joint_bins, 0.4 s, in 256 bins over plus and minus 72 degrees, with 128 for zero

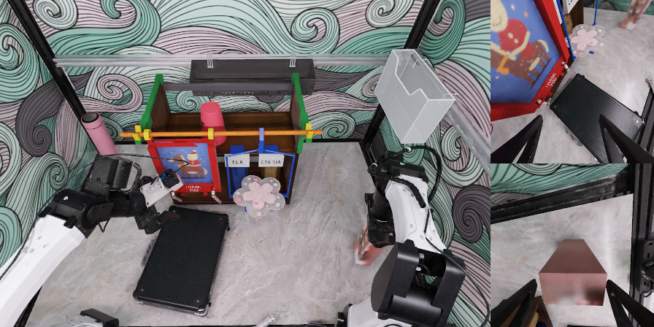R joints -16 87 75 -76 10 84, 245 -409 171, 0 -17 -99, -98 19 -3, 98. L joints -20 67 67 -51 20 37, 268 145 264, 45 -52 -73, -86 -48 -18, 80. Camera -127 -54 880, 65 0 -76, -1 -100 -1

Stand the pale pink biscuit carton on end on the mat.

126 129 119 135 128 127 255 128 128 128 128 128 128 205
